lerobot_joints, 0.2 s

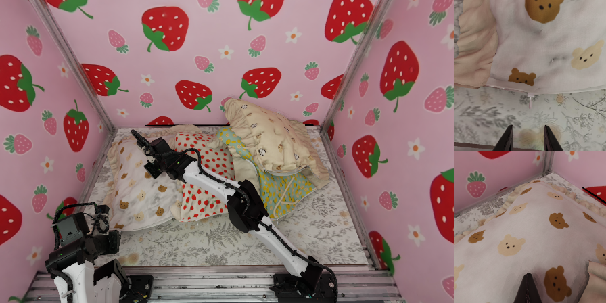R joints 55 148 140 -26 0 -1, 413 257 154, 49 67 -56, 81 -59 0, 0. L joints 30 28 29 -65 12 21, 132 339 99, 47 2 -88, 10 -99 3, 31. Camera -123 -48 876, 63 0 -78, -1 -100 0
{"right_j1.pos": 54.5, "right_j2.pos": 148.3, "right_j3.pos": 140.4, "right_j4.pos": -25.8, "right_j5.pos": 0.1, "right_j6.pos": -0.6, "right_grip.pos": 0, "left_j1.pos": 30.0, "left_j2.pos": 28.1, "left_j3.pos": 28.8, "left_j4.pos": -65.2, "left_j5.pos": 12.0, "left_j6.pos": 21.1, "left_grip.pos": 32}

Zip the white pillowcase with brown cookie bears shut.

{"right_j1.pos": 54.5, "right_j2.pos": 147.9, "right_j3.pos": 139.3, "right_j4.pos": -25.0, "right_j5.pos": 0.3, "right_j6.pos": -0.5, "right_grip.pos": 0, "left_j1.pos": 30.0, "left_j2.pos": 28.1, "left_j3.pos": 28.8, "left_j4.pos": -65.2, "left_j5.pos": 12.0, "left_j6.pos": 21.1, "left_grip.pos": 31}
